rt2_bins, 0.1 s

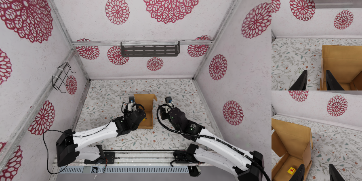R 266 -127 245, 90 27 -35, 30 -95 3, 43. L 282 78 251, 96 4 -28, 3 -100 -3, 35. Camera -126 41 891, 63 1 -78, -1 -100 -2

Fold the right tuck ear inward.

0 129 128 127 128 128 130 133 128 128 128 128 129 128 156
